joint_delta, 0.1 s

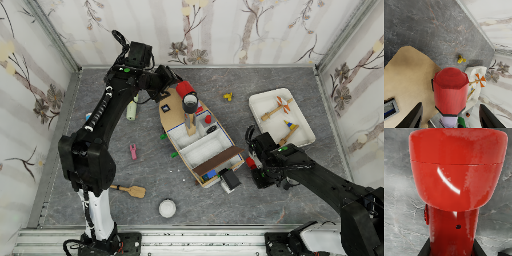R joints 24 84 47 -50 2 3, 203 -220 24, -1 -3 -100, 35 -94 2, 38. L joints -15 121 114 -45 29 -54, 499 100 192, 39 -59 -71, 32 -64 70, 69. Camera 2 36 858, 45 0 -89, 0 -100 0

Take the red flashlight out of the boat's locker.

R494501497534496484462 L500500500500500500501
